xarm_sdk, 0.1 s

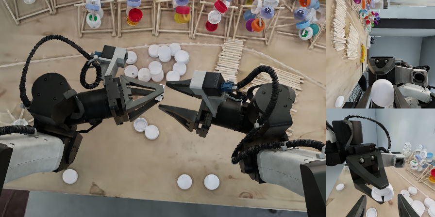R 309 -6 151, 23 97 -3, 97 -23 -4, 45. L 313 17 154, 28 -96 -3, 3 -2 100, 28. Camera 107 -9 699, 31 2 -95, 7 -100 0
right.set_servo_cartesian([309.4, -6.2, 150.7, -132.6, -87.2, 29.1])
right.set_gripper_position(409)
left.set_servo_cartesian([312.9, 16.5, 154.3, 91.5, 1.2, 16.4])
left.set_gripper_position(257)

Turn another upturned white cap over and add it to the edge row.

right.set_servo_cartesian([305.4, -16.7, 149.3, -165.2, -83.3, 61.5])
right.set_gripper_position(404)
left.set_servo_cartesian([294.8, 37.8, 150.0, 98.2, 0.1, 18.3])
left.set_gripper_position(208)
